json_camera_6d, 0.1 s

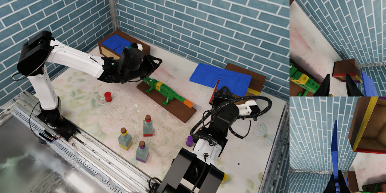R 294 -24 737, 36 -72 59, 12 66 74, 5. L 56 -145 872, 70 -34 63, 49 -42 -77, 30. Camera 817, 0 -62 -78
{"right": {"position": [0.294, -0.024, 0.737], "rotation": [0.927, 0.194, -0.320, 0.117, 0.662, 0.740], "gripper": 0.005}, "left": {"position": [0.056, -0.145, 0.872], "rotation": [-0.519, -0.846, 0.126, 0.492, -0.415, -0.765], "gripper": 0.030}}

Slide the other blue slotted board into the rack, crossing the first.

{"right": {"position": [0.309, 0.037, 0.743], "rotation": [0.807, -0.101, -0.582, 0.486, 0.673, 0.558], "gripper": 0.000}, "left": {"position": [0.038, -0.188, 0.922], "rotation": [-0.277, -0.959, 0.065, 0.619, -0.230, -0.750], "gripper": 0.030}}
